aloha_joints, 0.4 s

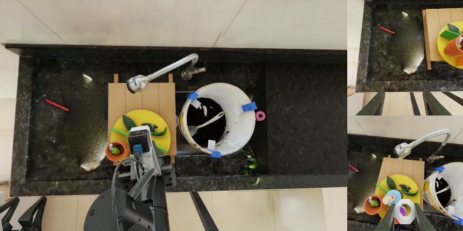R joints 38 106 105 -49 19 23, 419 26 309, 67 11 -73, 14 -99 -1, 30. L joints 23 68 62 -52 13 20, 289 309 262, 57 -1 -82, -1 -100 0, 60. Camera 459 -10 692, 8 -7 -99, -1 -100 6
[0.397, 1.183, 1.081, -0.904, 0.230, 0.344, 0.65, 0.661, 1.856, 1.831, -0.862, 0.334, 0.400, 0.33]

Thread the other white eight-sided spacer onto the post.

[0.397, 1.183, 1.081, -0.904, 0.230, 0.344, 0.65, 0.699, 1.919, 1.946, -0.880, 0.320, 0.345, 0.00]
